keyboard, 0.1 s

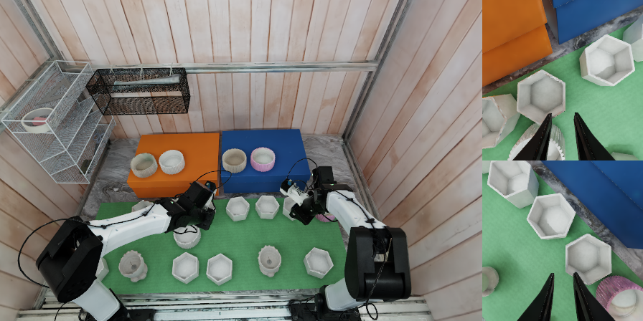R 179 808 434, -37 89 28, 67 5 74, 29. L -134 816 428, 21 87 45, 91 1 -42, 30. Camera 885, -1 77 64, 100 1 0

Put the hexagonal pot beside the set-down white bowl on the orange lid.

-
